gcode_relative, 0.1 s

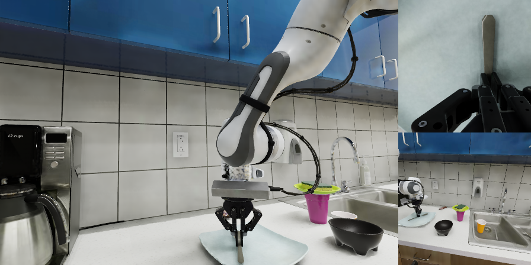R 515 155 159, -1 0 -100, 51 86 0, 10. Camera 14 457 417, 93 -35 8, -35 -94 -2

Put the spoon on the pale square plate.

G91 G1 X-1.0 Y-1.2 Z2.6 A-0.4 B-0.5 C0.4 S31.6
